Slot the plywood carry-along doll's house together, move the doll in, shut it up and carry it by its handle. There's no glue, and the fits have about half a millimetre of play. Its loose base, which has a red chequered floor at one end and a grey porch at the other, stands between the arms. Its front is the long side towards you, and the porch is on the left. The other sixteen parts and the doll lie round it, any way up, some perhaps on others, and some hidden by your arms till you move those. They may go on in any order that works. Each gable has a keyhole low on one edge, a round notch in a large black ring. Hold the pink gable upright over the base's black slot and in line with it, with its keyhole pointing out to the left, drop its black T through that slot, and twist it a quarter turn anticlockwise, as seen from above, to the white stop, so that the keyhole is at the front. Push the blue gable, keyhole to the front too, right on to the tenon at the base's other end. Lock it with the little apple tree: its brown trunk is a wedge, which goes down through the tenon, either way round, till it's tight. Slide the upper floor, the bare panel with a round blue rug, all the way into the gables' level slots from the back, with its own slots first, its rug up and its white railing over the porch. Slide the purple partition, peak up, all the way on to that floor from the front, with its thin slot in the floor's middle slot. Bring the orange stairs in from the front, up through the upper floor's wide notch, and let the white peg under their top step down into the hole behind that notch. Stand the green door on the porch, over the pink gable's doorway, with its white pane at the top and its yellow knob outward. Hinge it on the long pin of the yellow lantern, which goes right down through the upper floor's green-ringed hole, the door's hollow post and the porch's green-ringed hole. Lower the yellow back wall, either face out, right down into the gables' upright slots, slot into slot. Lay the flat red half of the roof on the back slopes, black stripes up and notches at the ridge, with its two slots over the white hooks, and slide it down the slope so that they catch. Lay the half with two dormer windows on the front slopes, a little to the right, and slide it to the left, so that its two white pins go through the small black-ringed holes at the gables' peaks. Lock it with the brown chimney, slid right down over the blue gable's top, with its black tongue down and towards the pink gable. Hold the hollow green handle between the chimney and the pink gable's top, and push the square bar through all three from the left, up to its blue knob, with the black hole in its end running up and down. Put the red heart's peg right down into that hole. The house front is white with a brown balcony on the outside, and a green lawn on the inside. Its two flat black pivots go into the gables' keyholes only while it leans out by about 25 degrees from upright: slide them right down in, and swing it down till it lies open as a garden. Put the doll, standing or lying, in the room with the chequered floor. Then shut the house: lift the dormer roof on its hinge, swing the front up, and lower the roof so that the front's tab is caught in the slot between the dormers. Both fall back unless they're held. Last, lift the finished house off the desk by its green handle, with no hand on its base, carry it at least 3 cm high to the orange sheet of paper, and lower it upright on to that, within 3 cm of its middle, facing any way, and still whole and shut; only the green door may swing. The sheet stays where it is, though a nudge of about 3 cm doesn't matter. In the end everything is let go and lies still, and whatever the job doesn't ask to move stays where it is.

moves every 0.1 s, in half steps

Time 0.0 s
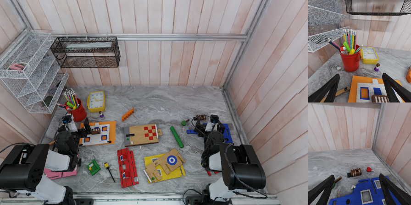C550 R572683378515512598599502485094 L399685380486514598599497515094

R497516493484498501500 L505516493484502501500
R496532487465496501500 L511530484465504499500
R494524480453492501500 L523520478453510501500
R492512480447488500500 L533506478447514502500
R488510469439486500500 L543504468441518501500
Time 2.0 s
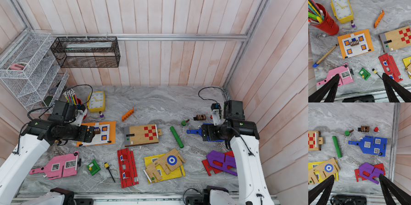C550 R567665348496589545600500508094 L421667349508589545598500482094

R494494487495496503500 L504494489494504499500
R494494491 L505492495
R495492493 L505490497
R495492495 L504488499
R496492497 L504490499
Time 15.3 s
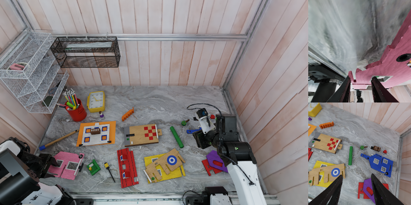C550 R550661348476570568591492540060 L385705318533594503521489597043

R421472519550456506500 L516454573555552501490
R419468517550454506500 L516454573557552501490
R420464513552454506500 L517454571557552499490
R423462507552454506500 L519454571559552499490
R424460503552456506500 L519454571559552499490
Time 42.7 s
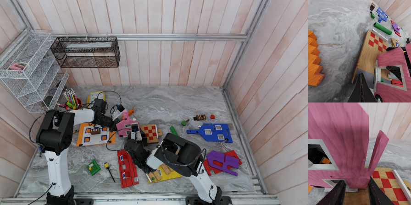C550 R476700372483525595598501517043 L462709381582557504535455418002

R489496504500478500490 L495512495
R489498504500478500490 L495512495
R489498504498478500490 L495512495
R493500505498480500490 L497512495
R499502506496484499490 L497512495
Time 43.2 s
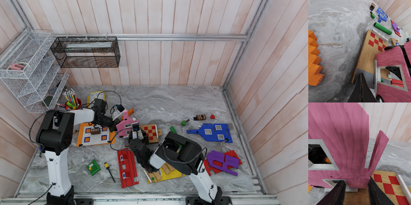C550 R476700373474524593596502527043 L462709381582557504535455418002

R499502504496488497490 L495512495
R500502502496492497490 L495512495
R500502502496494497490 L497512495
R500502502495496497490 L497512495
R500502500495496497490 L495512495
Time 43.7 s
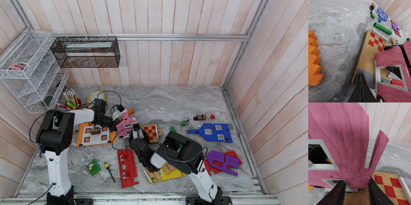C550 R476700374471524593595502530043 L462709381582557504535455418002

L495512495
L495512495
L495512495
L495512495
L497512495
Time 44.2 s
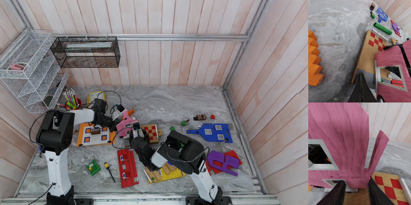C550 R476700374469526591595502532043 L462709381582557504535455418002

L495512495
L495512495
L495512495
R496500499502492500490 L495512495
R488498500502480500490 L495512495
R486498499502474500490 L497512495
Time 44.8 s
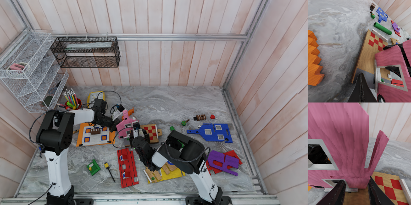C550 R476700374466526591594502534043 L462709381582557504535455418002

R484498501502468500490 L495512495
R484498501502468500490 L495512495
R482498500502468500490 L495512495
R482498500502468500490 L497512495
R484498499504468501490 L497512495
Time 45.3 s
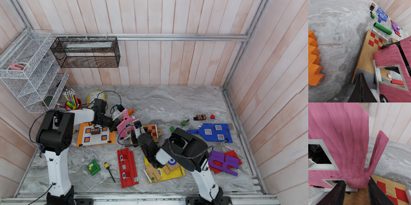C550 R475700375453527584588502548043 L462709381582557504535455418002

R484500499504468501490 L495512495
R484500497504468501490 L495512495
R484500499502468500490 L495512495
R484500497502470500490 L497512495
R489500502502474500490 L495512495
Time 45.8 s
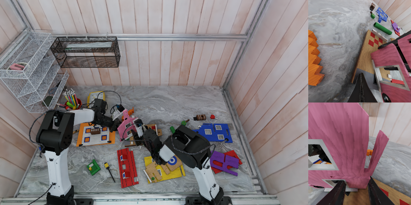C550 R474700377440527576579502561043 L462709381582557504535455418002

R493500505504480501490 L495512495
R495500503504486501490 L497512495
R495500503504492501490 L495512495495498503500
R496500501504494501490 L495512495495498503500
R496500501 L495512495497498504500
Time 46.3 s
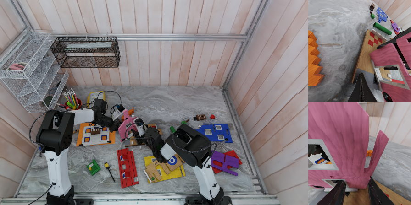C550 R474700377436527572575502566043 L463709381582557504535455418002

R496500501 L495512495495498505500
R496500501 L495512495495498505500
R496500501 L495512495495498505500
R496500501 L495512495495498505500
R496500501 L495512495495498505500
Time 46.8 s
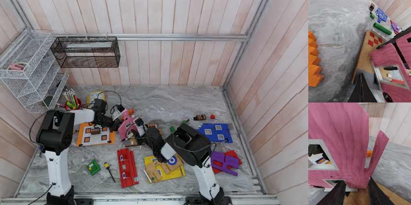C550 R474700377435526571574502567043 L463709381582557504534456417002

L495512495495498505500
L495512495495498505500
L495512495495498505500
L495512495495498505500
L495512495495498505500
R493500496498488500490 L495512495495498505500
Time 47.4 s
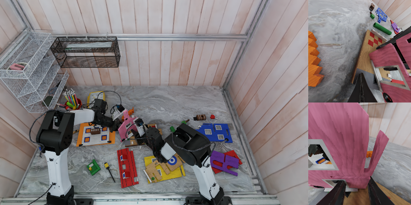C550 R473700377434525571574502567043 L463709381582557504534456417002

R484502489498474498490 L495512495495498505500
R478504486498460498490 L495512495495498505500
R477504483498454498490 L495512495495498505500
R477504483498450498490 L495512495495498505500
R479506482496448497490 L495512495495498505500
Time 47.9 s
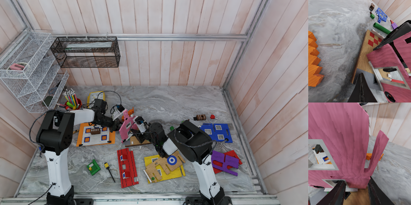C550 R472700378424526559562502579043 L463709381582557504534456417002

R480506480496448497490 L495512495495498505500
R480506478496450497490 L495512495495498505500
R482508478496450497490 L495512495495498505500
R484508478496450497490 L495512495495498505500
R486508479496450497490 L495512495495498505500
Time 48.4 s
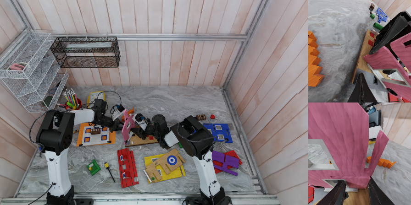C550 R469700379410526534536502593043 L463709381582557504534456417002

R486508477496452497490 L495512495495498505500
R489510475495452497490 L495512495495498505500
R489510475495452497490 L495512495495498505500
R490508478495454497490 L495512495495498505500
R490508478495454497490 L495512495495498505500
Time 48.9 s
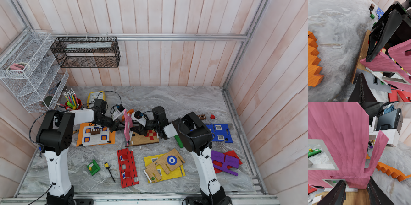C550 R467700379404526511512502599043 L463709381582557504534456417002

R494508480496462499490 L495512495495498505500
R495506483496466499490 L493512495495498505500
R497506483496472499490 L495512495495498505500
R497506483496474497490 L495512495495498505500
R497506483496476497490 L495512495495498505500
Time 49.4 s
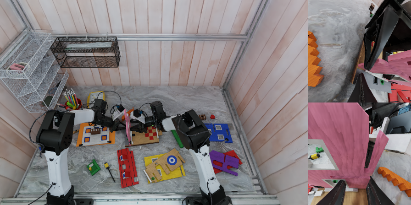C550 R465700379404526492492502600043 L463709381582557504534456417002

R499506484496476497490 L495512495495498505500
R498504489496480499490 L495512495495498505500
R497500493498484500490 L495512495495498505500
R496498497500488500490 L495512495495498505500
R498498500500494500490 L495512495495498505500
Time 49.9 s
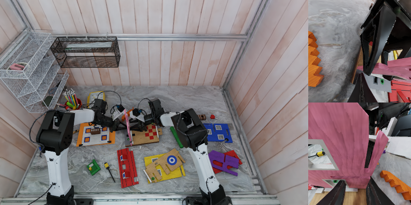C550 R464700379405526481481502598043 L463709381582557504534456417002

L493512495495498505500
L493512495495498505500
L493512495495498505500
L495512495495498505500
L495512495495498505500
L493512495495498505500
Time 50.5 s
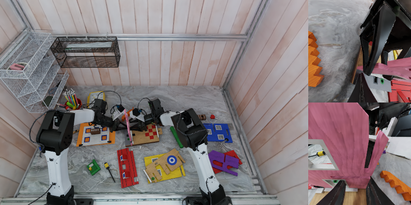C550 R464700379406526480480502598043 L463709381582557504534456417002

L493512495495498505500
L495512495495498505500
L495512495495498505500
L495512495495498505500
L493512495495498505500
L493512495495498505500
R500498500500500500518 L493512495495498505500
R500498500500500500518 L495512495495498505500
R500498500500500500514 L495512495495498505500
R500492502 L493512495495498505500
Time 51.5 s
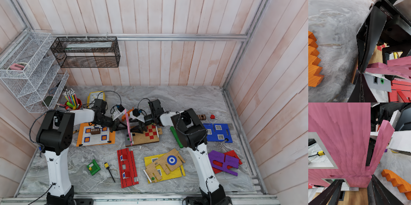C550 R464701378406527480480504598059 L463709381582557504534456417002

R500490502 L493512495495498505500
R500490502 L495512495495498505500
R498490502 L495512495495498505500
R498490502 L493512495495498505500
R500490502 L493512495495498505500
R500490502 L495512495495498505500
R500492502 L493512495495498505500
R500492502 L493512495495498505500
R500492502 L493512495495498505500
R500494500 L495512495495498505500
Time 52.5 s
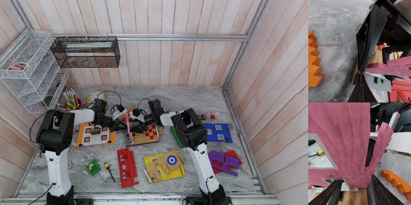C550 R464701379406527480480503598060 L463709381582557504534456417002

R500494500 L495512495495498505500
R500494500 L493512495495498505500
R500494500 L493512495495498505500
R500494500 L493512495495498505500
R500494500 L493512495495498505500
R500494500 L495512495495498505500
R500494500 L493512495495498505500
R500496500 L493512495495498505500
R500496500 L495512495495498505500
R500496500 L495512495495498505500
L493512495495498505500
L493512495495498505500
L495512495495498505500
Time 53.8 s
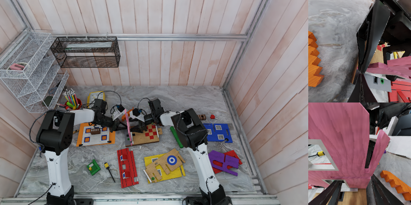C550 R464700379406526480480502598060 L463709381582557504534456417002

L495512495495498505500
L493512495495498505500
R518498500498498500500 L493512495495498505500
R537496499 L493512495495498505500
R543492500 L495512495495498505500
R544492505 L495512495495498505500
R533500498495498497500 L493512495495498505500
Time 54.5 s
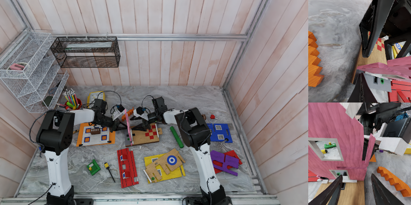C550 R469698380406526481480501598060 L463709381582557504534456417002

R520508492493498495500 L493512495495498505500
R538510495495502485500 L495512495495498505500
R558508505496506477500 L495512495495498505500
R581510514500510467534 L495512495495498505500
R594516519504512460534 L495512495495498505500
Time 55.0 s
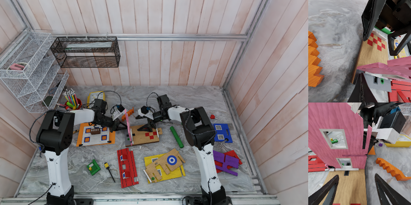C550 R478698382408535483483502598084 L463709381582557504534456417002

R586526509502510458518 L493512495495498505500
R586532497499506455500 L493512495495498505500
R591534492497504453500 L493512495495498505500
R588530489496502456500 L493512495495498505500
R596526490499502455500 L495512495495498505500
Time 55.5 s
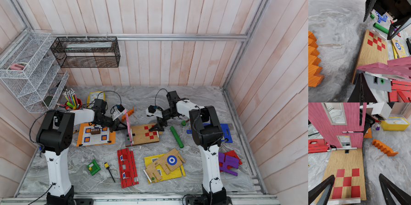C550 R494701384417555489488501599093 L463709381582557504534456417001

R598522487499500455500 L495512495495498505500
R595520486498500457500 L493512495495498505500
R599516485496500456500 L493512495495498505500
R601516485496500456500 L495512495495498505500
R601516485494500456500 L495512495495498505500
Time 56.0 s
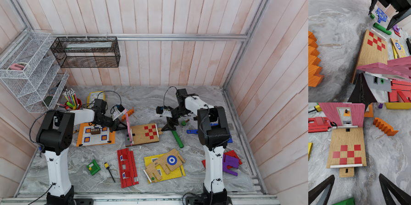C550 R511702385432573493490501600093 L463709381582557504534456417001

R605514484495500454500 L493512495495498505500
R605512482495500454500 L493512495495498505500
R607510483494500456500 L495512495495498505500
R607508483494500456500 L495512495495498505500
R609508485494502456500 L493512495495498505500
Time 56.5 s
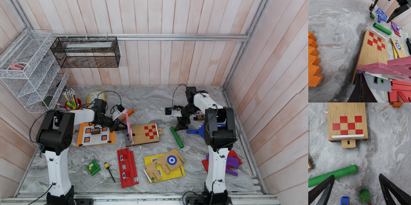C550 R528702385448586496492500600093 L463709381582557504534456417001

R609508483492502456500 L493512495495498505500
R609504483492502456500 L493512495495498505500
R609500483492502456500 L493512495495498505500
R610498481492502456500 L493512495495498505500
R610496479492502456500 L495512495495498505500
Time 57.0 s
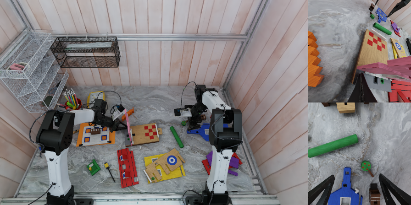C550 R549702386472596499495500600093 L463709381582557504534456417001

R610494479492502456500 L495512495495498505500
R610492479492502456500 L493512495495498505500
R612490481492502456500 L493512495495498505500
R612488481492502456500 L493512495495498505500
R610486481492502456500 L493512495495498505500
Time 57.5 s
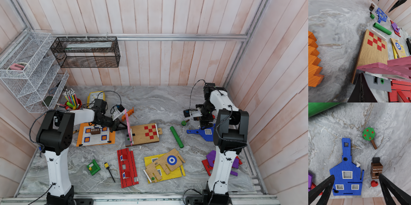C550 R568700386494600501498498600093 L463709381582557504534456417001

R610484481492504456500 L493512495495498505500
R605480484494504456500 L495512495495498505500
R598480487494504458500 L495512495495498505500
R576484488494502468500 L493512495495498505500
R565490490495502473500 L493512495495498505500
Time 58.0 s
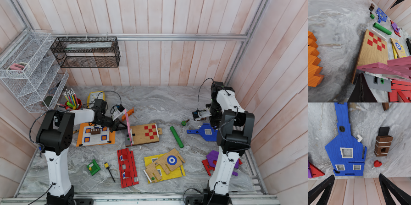C550 R584697385515599502501498600093 L463709381582557504534456417001

R559498489496502477500 L493512495495498505500
R555500490496504477500 L495512495495498505500
R551502488496504479500 L493512495495498505500
R542506484493502482500 L493512495495498505500
R531514480490502488500 L495512495495498505500
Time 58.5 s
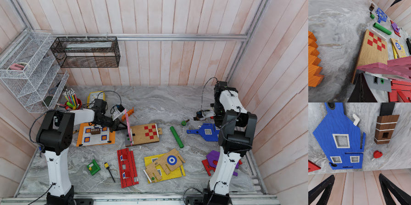C550 R591696386523597504502495600093 L463709381582557504534456417001

R525520478489502492500 L493512495495498505500
R519524475487502493500 L493512495495498505500
R517528475487502493500 L495512495495498505500
R515528474487502495500 L495512495495498505500
R513524476487502495500 L493512495495498505500
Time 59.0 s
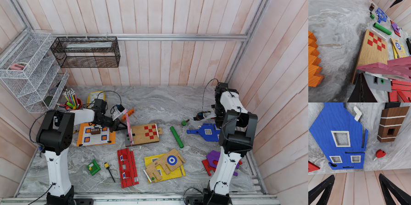C550 R592698386524597504503495600093 L463709381582557504534456417001

R513520478489502496500 L493512495495498505500
R510518480489502496500 L495512495495498505500
R510518480489502496500 L495512495495498505500
R510518480489500496500 L495512495495498505500
R510518480489500496500 L493512495495498505500
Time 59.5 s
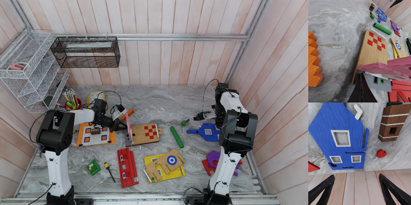C550 R593699385525597503503496600093 L463709381582557504534456417001

R510516482489500496500 L493512495495498505500
R507512487491500496500 L493512495495498505500
R502510488492500498500 L495512495495498505500
R500510490494500501500 L495512495495498505500
R499510494 L493512495495498505500
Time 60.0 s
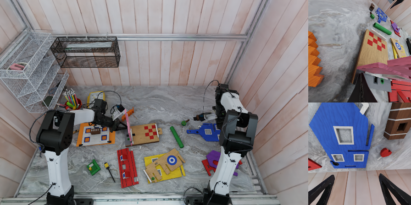C550 R594699383527596501503498600093 L463709381582557504534456417001

R499510496 L493512495495498505500
R498510498 L493512495495498505500
R498506498 L495512495495498505500
L495512495495498505500
L493512495495498505500
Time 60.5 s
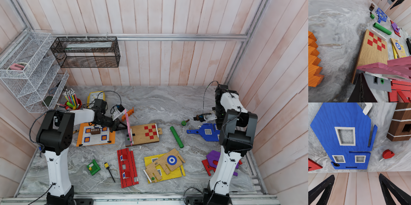C550 R594700383526596499503500600093 L463709381582557504534456417001

L493512495495498505500
R503516507502500498500 L493512495495498505500
R506534513504500499500 L495512495495498505500
R508548512 L495512495495498505500
R510550512 L493512495495498505500
R510542512506500499500 L493512495495498505500
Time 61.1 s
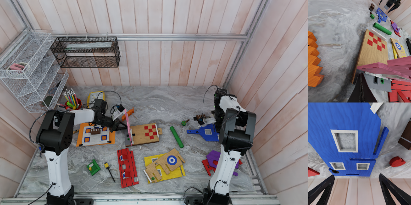C550 R595707382526597497504502600093 L463709381582557504534456417001

R509526518509500498500 L495512495495498505500
R507520518507500497500 L493512495495498505500
R506518513 L495512495495498505500
R504520509 L493512495495498505500
R503516507 L493512495495498505500
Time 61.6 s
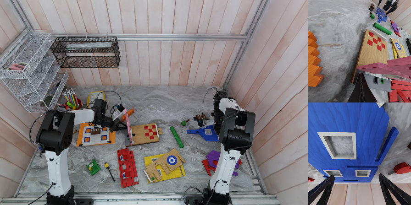C550 R595712382526597498504501600093 L463709381582557504534456417001

R505514507502500498500 L493512495495498505500
R505514507 L495512495495498505500
R505516505500500500500 L495512495495498505500
R503512505 L493512495495498505500
R503508507 L493512495495498505500
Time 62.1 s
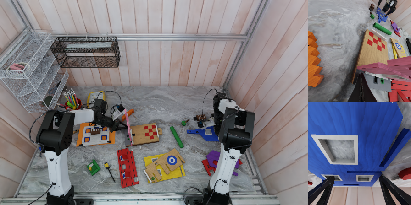C550 R596714381526597497504502600093 L463709381582557504534456417001

R503504507 L493512495495498505500
R502504509 L493512495495498505500
R502504509 L495512495495498505500
R502504509 L495512495495498505500
R503504507 L495512495495498505500
R502504509 L493512495495498505500
R503504507 L493512495495498505500
R501504504 L495512495495498505500
L493512495495498505500
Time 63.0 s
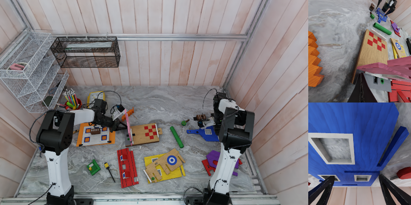C550 R596714382526596498504501600093 L463709381582557504534456417001

L493512495495498505500
L493512495495498505500
L493512495495498505500
L493512495495498505500
R500504498 L493512495495498505500
R500506498 L495512495495498505500
R500506498 L495512495495498505500
R500506498 L493512495495498505500
R500506498 L493512495495498505500
R500506498 L493512495495498505500
R500506498 L493512495495498505500
R500506498 L495512495495498505500
R500506498 L495512495495498505500
R500506498 L493512495495498505500
R498506498 L493512495495498505500
R498506498 L493512495495498505500
R498506498 L493512495495498505500
R498506498 L495512495495498505500
R498506498 L495512495495498505500
R498504498500500500473 L493512495495498505500
R498502498500500500473 L493512495495498505500
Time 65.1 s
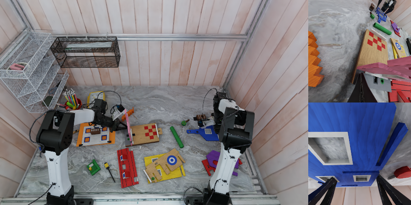C550 R596714384527596500504499600082 L463709381582557504534456417001

R498500491496500501485 L495512495495498505500
R498500489496500501490 L493512495495498505500
R498500489496500501490 L493512495495498505500
R498500489496500501490 L493512495495498505500
R498500489 L493512495495498505500
R498500489 L495512495495498505500
R498500489 L495512495495498505500
R498500489 L493512495495498505500
R498500489 L493512495495498505500
R498500489 L493512495495498505500
R498500491 L493512495495498505500
R498500489 L495512495495498505500
R498500489 L493512495495498505500
R498500491 L493512495495498505500
R498500491 L493512495495498505500
R494480480491500502490 L493512495495498505500
R488460469487500506490 L495512495495498505500
R474420468485500515490 L493512495495498505500
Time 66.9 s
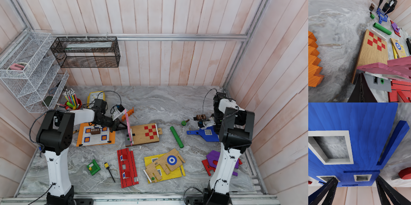C550 R596714380525596493503506600077 L463709381582557504534456417001

R459382480487500522490 L493512495495498505500
R439352510504498533490 L493512495495498505500
R420338533517498540490 L493512495495498505500
R433378528518498532490 L495512495495498505500
R424402526518496534490 L495512495495498505500
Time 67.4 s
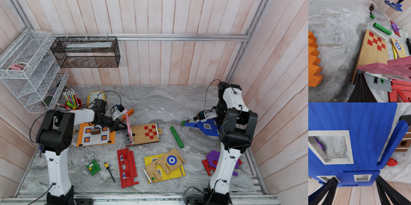C550 R588696378506599485502515599077 L463709381582557504534456417001

R413420530519494538490 L493512495495498505500
R417426539524494535490 L493512495495498505500
R409434545527492540490 L493512495495498505500
R402444540524492543490 L493512495495498505500
R415450538523492537490 L495512495495498505500
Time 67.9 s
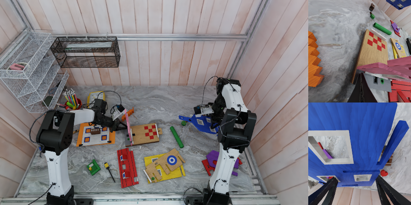C550 R574689379484598486498514599077 L463709381582557504534456417001

R408452541522492541490 L493512495495498505500
R402454542522492545490 L495512495495498505500
R417458541521494539490 L493512495495498505500
R407458539522492543490 L493512495495498505500
R399456537521492547490 L493512495495498505500
